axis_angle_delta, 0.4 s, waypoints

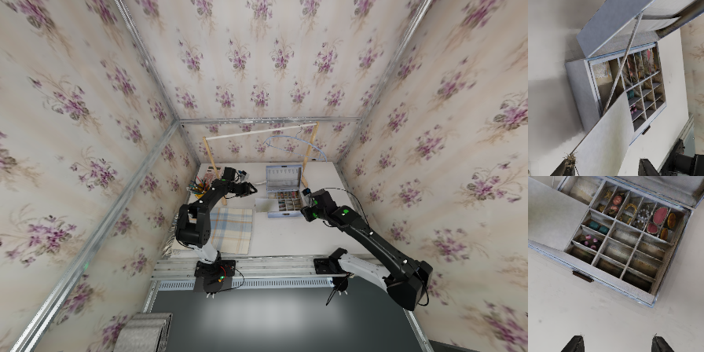R 235 -163 180, 54 28 -79, 46 -89 0, 44. L 366 115 151, 21 -76 -62, -21 -65 73, 45. Camera -124 59 886, 64 -1 -77, -2 -100 0

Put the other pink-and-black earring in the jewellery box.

right position: -0.9 -0.7 -0.7; rotation: -0.52 0.84 -0.14 2.3; gripper: 4.5
left position: -0.5 0.2 0.9; rotation: -0.32 -0.58 -0.75 1.3; gripper: 4.5
